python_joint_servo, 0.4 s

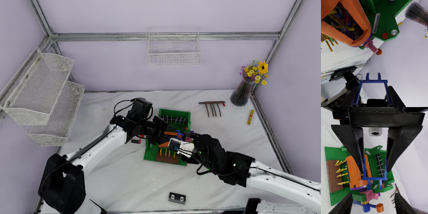R joints 56 64 47 -14 22 -38, 252 -46 220, 75 43 -50, 65 -35 68, 59. L joints -31 90 70 -28 40 -92, 291 2 211, 11 -82 -56, 66 -37 66, 43. Camera -116 60 878, 64 -2 -77, -2 -100 0
right.servo_j([0.974, 1.124, 0.823, -0.249, 0.391, -0.661])
right.gripper.move(0.059)
left.servo_j([-0.539, 1.562, 1.221, -0.488, 0.693, -1.601])
left.gripper.move(0.043)

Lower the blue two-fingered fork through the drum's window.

right.servo_j([0.977, 1.107, 0.825, -0.267, 0.394, -0.640])
right.gripper.move(0.060)
left.servo_j([-0.538, 1.558, 1.220, -0.491, 0.692, -1.599])
left.gripper.move(0.000)
